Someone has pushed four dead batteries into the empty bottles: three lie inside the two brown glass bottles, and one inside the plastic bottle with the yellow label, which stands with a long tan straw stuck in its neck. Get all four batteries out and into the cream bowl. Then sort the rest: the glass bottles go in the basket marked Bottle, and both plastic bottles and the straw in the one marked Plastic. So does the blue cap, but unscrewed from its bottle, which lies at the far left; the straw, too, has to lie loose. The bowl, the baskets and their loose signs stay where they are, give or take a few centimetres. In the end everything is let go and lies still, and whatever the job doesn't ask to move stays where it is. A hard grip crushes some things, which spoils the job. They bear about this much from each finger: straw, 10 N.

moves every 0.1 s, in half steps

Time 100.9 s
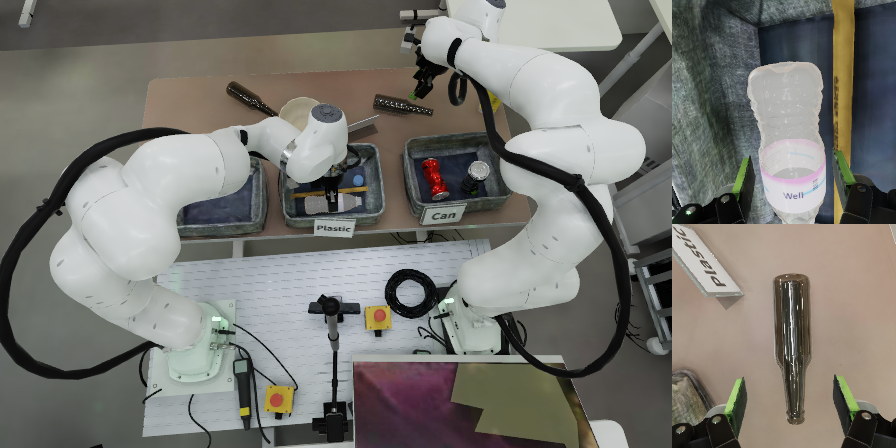C569 R559738451467594508524500597074e598640333 L498759365502599484490516598065e418637305

hold
hold
hold
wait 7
R493518502 L500484503
R488536505 L500468506
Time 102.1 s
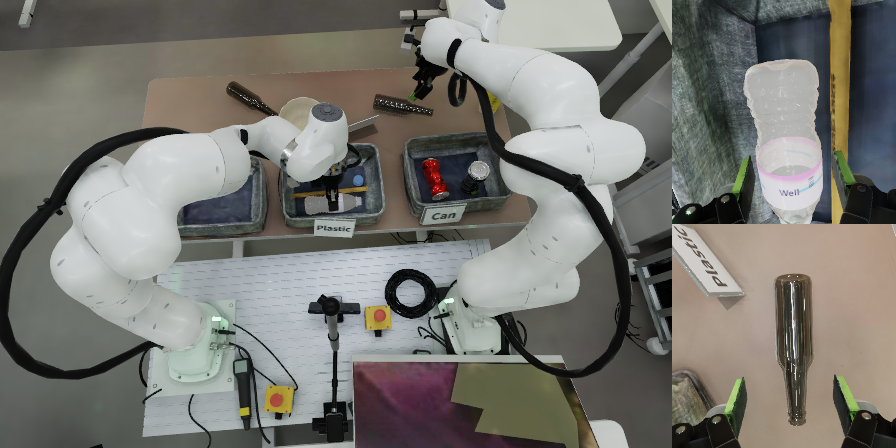C569 R558740451466594508524500597074e598641334 L499757366502599484491516598065e418637304

R473580513 L496428510
R465606520 L495402512
R466604518 L490392518
R473580516 L486402522499502502500
R484538510 L477422536500506500508
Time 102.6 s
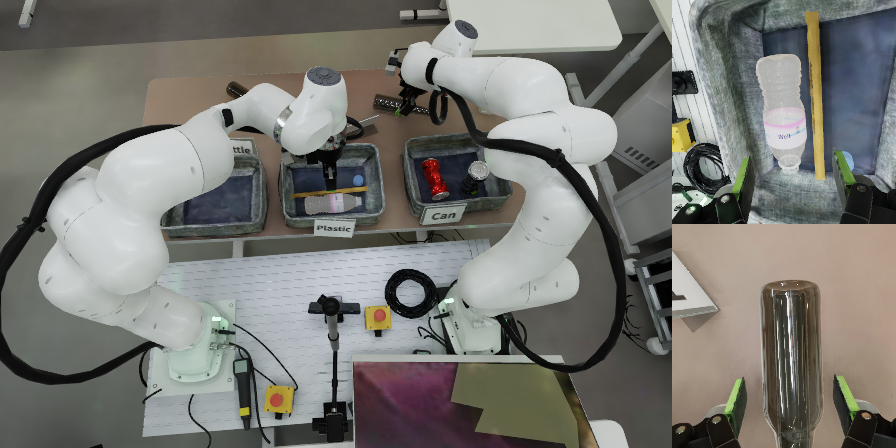C569 R551763454467594508524500597074e595647345 L497734371502599485492515598066e414635299

R488522508 L469432545500510500508
R493508505500500500460 L455454559502512501506
R497502503500500500460 L448466566503514500500
R497500503500500500460 L440486578503518500500
R500500503500502500460 L434494583503520500500
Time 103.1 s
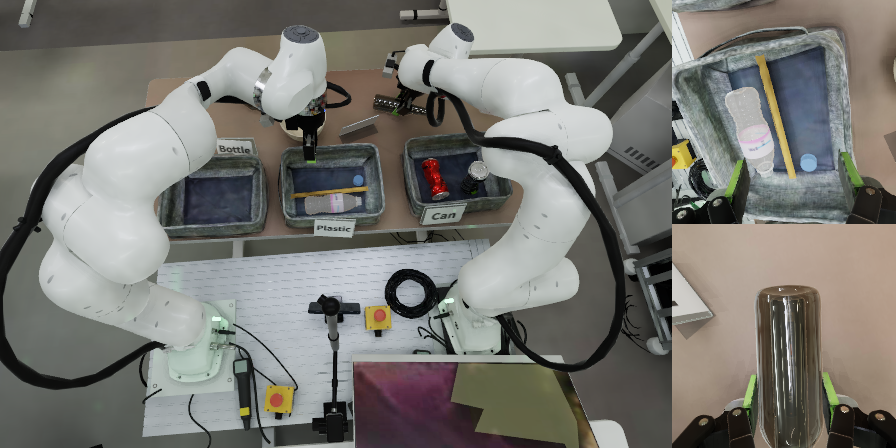C569 R550764454467594508524500597052e595648346 L484724389500599488505512599073e413635302

R499500502500502500460 L431500589503520500500
R499500502500500500460 L433500587504520498500
R499500502500500500460 L430500587504520498500
L431502586503520500500
R500488503 L433508590503520500500
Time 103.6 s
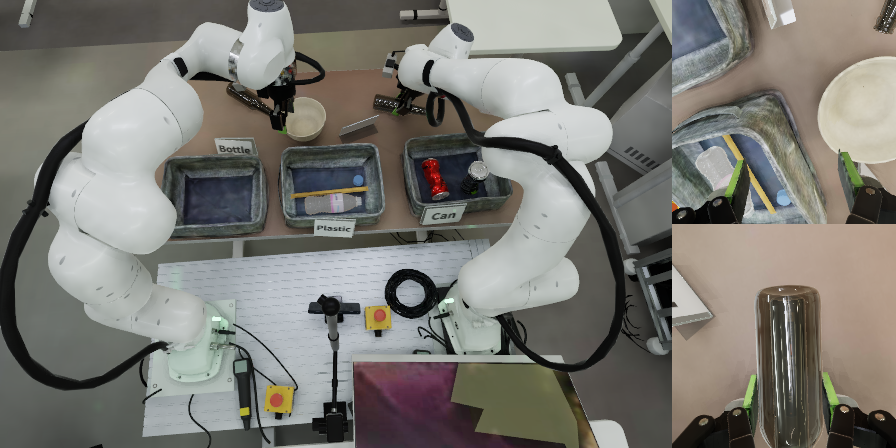C569 R550764454467594508524500597052e595648346 L465725412499600491524509597073e411638312

R500474503 L434510588503520500500
R500440500 L434514586504520498500
R501414496 L434516586504520498500
R501402496 L434520586504520498500
R503408497 L434522588504520498500
